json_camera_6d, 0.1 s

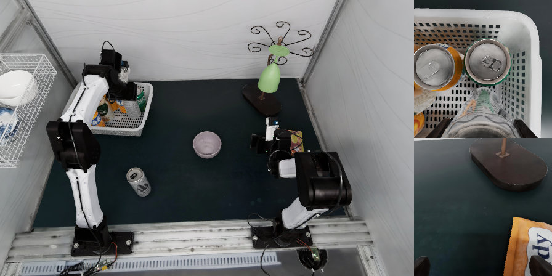R 234 -9 994, -11 -46 88, 99 -3 11, 89. L -321 -169 976, 2 11 99, 100 5 -3, 57. Camera 892, 0 -54 -84
{"right": {"position": [0.234, -0.009, 0.994], "rotation": [0.027, -0.886, -0.463, 0.993, -0.027, 0.111], "gripper": 0.089}, "left": {"position": [-0.321, -0.169, 0.976], "rotation": [0.056, -0.992, 0.109, 0.998, 0.053, -0.028], "gripper": 0.057}}

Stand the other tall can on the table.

{"right": {"position": [0.233, -0.009, 0.994], "rotation": [0.027, -0.886, -0.463, 0.993, -0.028, 0.111], "gripper": 0.089}, "left": {"position": [-0.311, -0.191, 0.908], "rotation": [0.028, -0.998, 0.062, 1.000, 0.028, -0.011], "gripper": 0.041}}
